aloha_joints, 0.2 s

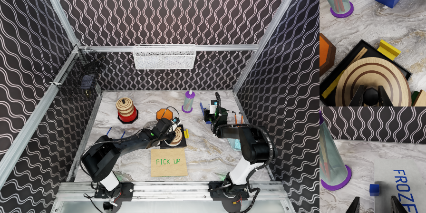R joints 4 101 42 37 -2 0, 465 -269 97, 92 9 -38, 10 -100 -1, 39. L joints -48 93 53 -3 1 0, 294 -21 97, 48 -54 -69, -75 -67 0, 19. Camera -124 53 879, 62 1 -78, 0 -100 -1
[-0.832, 1.631, 0.933, -0.051, 0.016, 0.003, 0.20, 0.074, 1.764, 0.724, 0.647, -0.032, -0.007, 0.42]

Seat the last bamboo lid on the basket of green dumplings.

[-0.833, 1.622, 0.926, -0.061, 0.026, 0.004, 0.45, 0.074, 1.764, 0.724, 0.647, -0.032, -0.007, 0.43]
